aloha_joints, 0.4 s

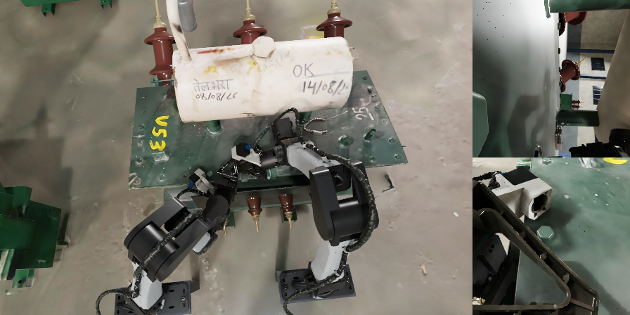R joints 7 114 64 -27 -62 -70, 345 -37 21, 0 89 -45, 100 -3 -8, 17. L joints -45 120 28 81 -23 -94, 350 -27 17, 92 -36 -17, 15 -7 99, 76. Camera 58 -22 803, 38 -2 -92, -10 -100 -1
[-0.791, 2.086, 0.494, 1.406, -0.406, -1.640, 0.82, 0.126, 1.986, 1.124, -0.479, -1.084, -1.224, 0.19]

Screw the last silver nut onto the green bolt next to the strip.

[-0.805, 2.082, 0.435, 1.556, -0.420, -1.637, 0.81, 0.132, 1.989, 1.128, -0.485, -1.096, -1.230, 0.00]
